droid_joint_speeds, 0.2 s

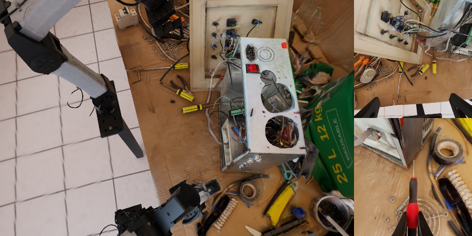R joints 23 47 13 -11 3 10, 231 -141 63, 66 22 -71, 23 -97 -9, 15. L joints 12 76 98 -85 7 12, 268 268 320, 47 -2 -88, -3 -100 0, 95. Camera 146 -170 817, 10 34 -94, 96 -28 0

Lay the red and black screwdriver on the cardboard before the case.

[1.13, -0.01, 0.05, -0.29, 0.93, 1.08, 1.00, 0.00, 0.00, 0.00, 0.00, 0.00, 0.00, 0.00]
